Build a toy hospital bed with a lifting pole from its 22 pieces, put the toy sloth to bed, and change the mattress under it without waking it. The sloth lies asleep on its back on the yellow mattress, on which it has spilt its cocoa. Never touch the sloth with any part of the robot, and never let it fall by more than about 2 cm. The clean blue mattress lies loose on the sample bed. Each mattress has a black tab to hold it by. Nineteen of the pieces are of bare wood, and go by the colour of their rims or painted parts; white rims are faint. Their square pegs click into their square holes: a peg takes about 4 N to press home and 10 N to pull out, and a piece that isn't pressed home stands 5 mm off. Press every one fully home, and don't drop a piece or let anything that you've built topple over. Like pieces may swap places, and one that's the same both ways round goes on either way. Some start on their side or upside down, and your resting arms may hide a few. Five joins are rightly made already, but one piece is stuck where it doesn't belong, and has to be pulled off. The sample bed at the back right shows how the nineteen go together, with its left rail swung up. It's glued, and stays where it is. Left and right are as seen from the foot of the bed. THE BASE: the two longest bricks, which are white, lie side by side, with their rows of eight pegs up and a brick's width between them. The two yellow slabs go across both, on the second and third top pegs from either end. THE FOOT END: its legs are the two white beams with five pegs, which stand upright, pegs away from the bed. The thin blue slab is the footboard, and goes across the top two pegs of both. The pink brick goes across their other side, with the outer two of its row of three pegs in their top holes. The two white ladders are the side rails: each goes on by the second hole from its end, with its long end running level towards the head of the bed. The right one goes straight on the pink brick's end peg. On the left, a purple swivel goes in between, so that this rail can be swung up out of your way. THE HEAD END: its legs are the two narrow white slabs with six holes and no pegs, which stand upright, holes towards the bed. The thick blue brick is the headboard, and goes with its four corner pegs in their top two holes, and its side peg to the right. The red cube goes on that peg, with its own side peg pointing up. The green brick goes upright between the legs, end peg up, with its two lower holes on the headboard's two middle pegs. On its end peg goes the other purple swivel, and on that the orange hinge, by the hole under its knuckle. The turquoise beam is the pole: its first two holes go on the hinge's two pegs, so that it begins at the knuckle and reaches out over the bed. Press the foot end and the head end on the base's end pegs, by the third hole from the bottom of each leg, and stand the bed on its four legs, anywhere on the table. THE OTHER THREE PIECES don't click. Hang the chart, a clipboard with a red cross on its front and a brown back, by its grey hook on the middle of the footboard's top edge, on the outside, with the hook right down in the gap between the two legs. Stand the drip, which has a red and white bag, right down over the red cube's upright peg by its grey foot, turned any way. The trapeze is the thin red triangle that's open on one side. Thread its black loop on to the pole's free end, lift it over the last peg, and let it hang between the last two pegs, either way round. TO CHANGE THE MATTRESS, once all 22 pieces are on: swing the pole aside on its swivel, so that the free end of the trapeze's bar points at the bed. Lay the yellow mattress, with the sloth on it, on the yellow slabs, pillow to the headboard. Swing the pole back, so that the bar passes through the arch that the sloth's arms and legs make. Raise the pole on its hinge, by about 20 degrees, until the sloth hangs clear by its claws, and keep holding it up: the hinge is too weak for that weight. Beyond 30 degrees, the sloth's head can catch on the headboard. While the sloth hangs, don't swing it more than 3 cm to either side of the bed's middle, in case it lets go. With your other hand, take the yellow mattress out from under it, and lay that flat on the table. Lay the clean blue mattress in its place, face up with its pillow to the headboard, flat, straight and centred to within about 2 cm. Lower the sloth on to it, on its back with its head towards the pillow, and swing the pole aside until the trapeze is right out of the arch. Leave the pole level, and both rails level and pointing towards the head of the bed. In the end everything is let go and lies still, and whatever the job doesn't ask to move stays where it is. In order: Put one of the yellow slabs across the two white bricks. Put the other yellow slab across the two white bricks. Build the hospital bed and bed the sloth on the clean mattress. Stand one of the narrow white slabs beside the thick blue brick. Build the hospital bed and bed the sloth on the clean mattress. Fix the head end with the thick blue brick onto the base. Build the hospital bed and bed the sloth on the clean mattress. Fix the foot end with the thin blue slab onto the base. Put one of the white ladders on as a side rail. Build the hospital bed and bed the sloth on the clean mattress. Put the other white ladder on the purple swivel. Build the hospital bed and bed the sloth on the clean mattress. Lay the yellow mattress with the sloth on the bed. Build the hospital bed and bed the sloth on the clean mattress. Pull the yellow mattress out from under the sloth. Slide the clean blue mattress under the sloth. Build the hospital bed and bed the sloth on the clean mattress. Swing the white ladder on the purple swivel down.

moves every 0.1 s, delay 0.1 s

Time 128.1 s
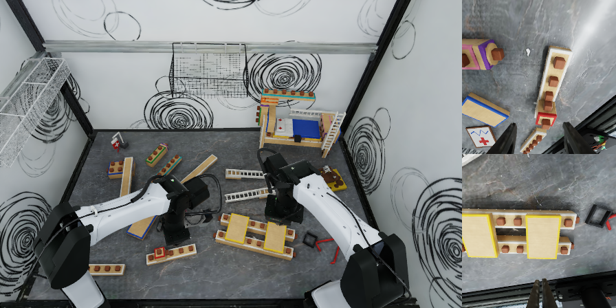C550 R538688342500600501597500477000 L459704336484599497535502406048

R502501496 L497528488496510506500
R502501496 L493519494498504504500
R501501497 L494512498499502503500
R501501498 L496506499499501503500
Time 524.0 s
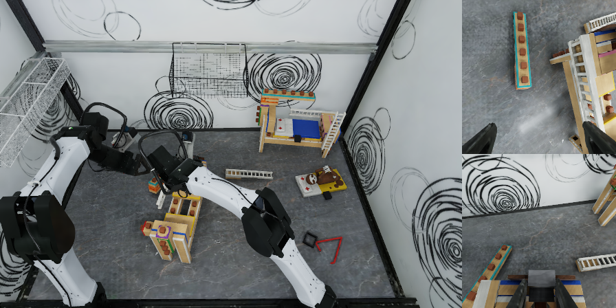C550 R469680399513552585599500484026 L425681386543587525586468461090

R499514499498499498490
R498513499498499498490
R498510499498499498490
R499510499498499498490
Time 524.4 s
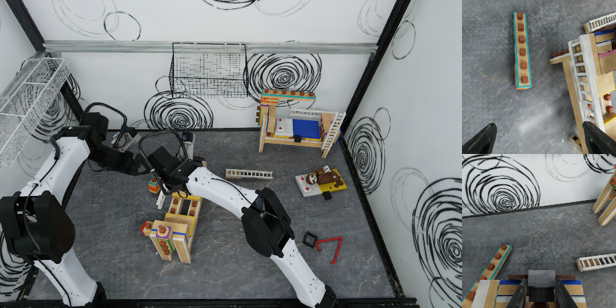C550 R469681399513552585599500484026 L425681386543587525586468461090

R499510499498499498490
R499510499498499498490
R499510499498499498490
R498510499498499498490
R499510499498499498490
R499509499
R499510499498500498490
R499509499
R499509499498499498490
R499509499
R499508499
R499508499
R499508499
R499508499
R499508499
R499508499
R499507499
R499507499
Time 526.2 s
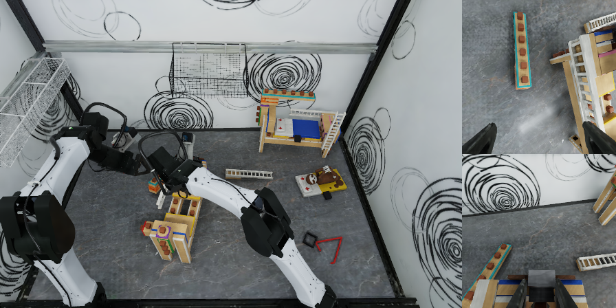C550 R469681399513552584599500484026 L425681386543587525586468461090

R499506499
R499506499
R499506499
R499506499
R499506499
R499506499
R499503500499500500490
R500499500500500500490
hold
R500500500
R500500500500500500532
R500500500500500500532
R500499500500500500526
R501494500
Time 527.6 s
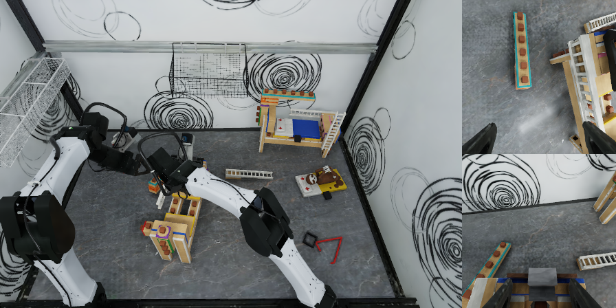C550 R469683398514553584599499484056 L425681386543587525586468461090

R500495500
R500495500
R501495500
R501495500
R501495500
R501495500
R500495500
R501495500
R501495500
R500495500
R500495500
R501495500
R500495500
R501495500
R501495500
R501495500
R500495500
R500495500
R501495500
R500495500
R501495500
R501495500
R501495500
R501495500
R501495500
R500495500
R500496500
R502492498500500500500 L493507500498499502460
R503489496499501498500 L486514501495498504460
R502482494 L475525502492497506460
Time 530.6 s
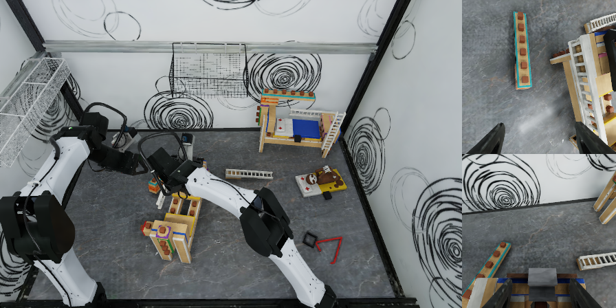C550 R469683398514553584599499485056 L425681386543587525587468462062

R501475492498500498500 L468533503488497508481
R499471490497497502500 L461541502486497509490
R499472488495495504500 L456544503485498509500
R503479483489491506500 L454543512491499508500
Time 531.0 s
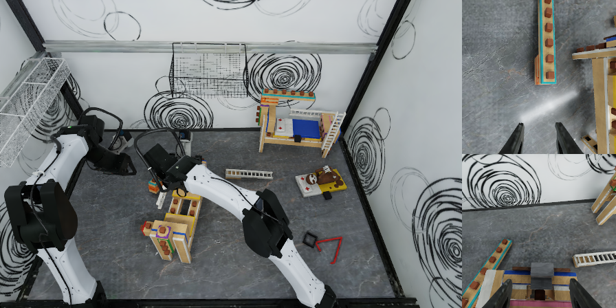C550 R468678396513556582599496487056 L414691389536591518591470470033

R506474478485487510500 L454540522496500506500
R513468470482484514500 L459531537506502504500
R518468464480482515500 L463523550514503503500
R523472457478480516500 L469511560522505502500
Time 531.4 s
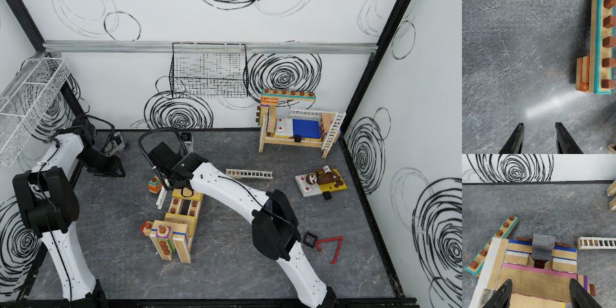C550 R469678387499571570600500501056 L400704397531594516593474474033

R522478450476479516500 L473502566526506501500
R522482439475477517500 L477493568530507500500
R521482434475476519500 L479488569532508501500
R521481430477477520500 L480486563531509501500
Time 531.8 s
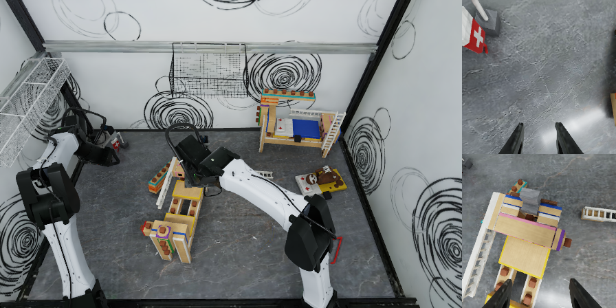C550 R479675371478586547597516516056 L389706416529588538593483467033

R520480430478478522500 L480484560530509502500
R519480430480479522500 L483488551526508503500
R518480430481480523500 L485492544522507503500
R518481435484482522500 L494503531514505502500
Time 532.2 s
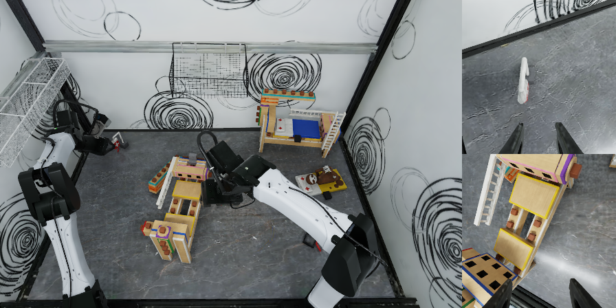C550 R488673350457588519589538526056 L382703433529576558591496459033

R518481438486484521500 L501511522508504500500
R515483447489487519500 L505512511503503499500
R513484454491489518500 L506508506502503499500
R510486464493491515500 L506502505502503499500
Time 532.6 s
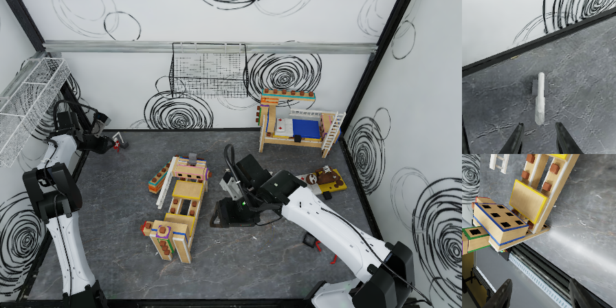C550 R495671332441581498577557529056 L380706438530572563591499458033

R509487470494492514500 L506499504503503500500
R504488481497494511500 L506499504503503500500
R501489489500496508500 L506500504502503499500
R499489496502497506500 L506501503502503499500
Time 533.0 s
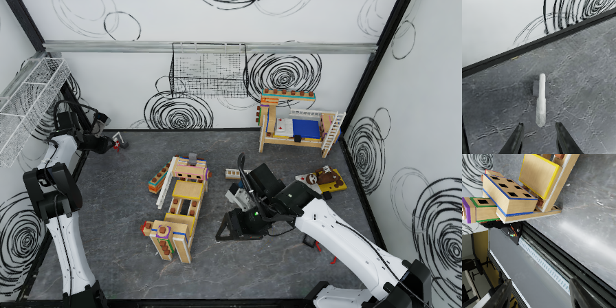C550 R498671323434574488570566527056 L380706439529572563591500458033

R499489499503498505500 L506501502
R500490500503499504500 L506501502
R499490500503499504500 L506501502
R500490500503499504500 L506502502
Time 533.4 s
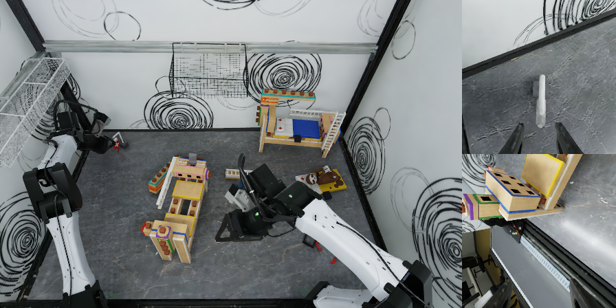C550 R498670322433573487569567528056 L380706439530571563591500458033

R500490500503499504500 L506501502
R500490500503499504500 L506502502
R500490500503499504500 L506502502
R500490500503499504500 L506501502
R500491500503499503500 L506502502
R500492501503500503500 L506502502
R500493501503500503500 L506502502
R500493501503500503500 L506502502
R499493501502500503500 L506502502
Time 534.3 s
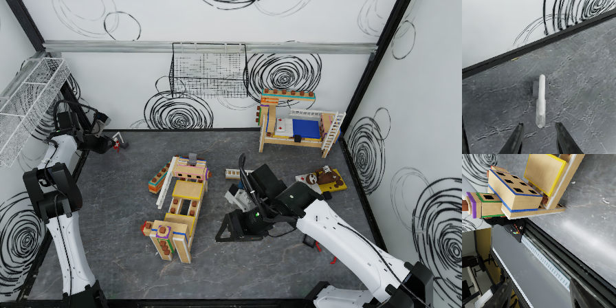C550 R498670322433573487568568529056 L380706439530571564590500457033

R499494502502500503500 L505502502
R499494501502500503500 L504503501
R499494502502500502500 L502504500
R499494502502500502500 L502504500
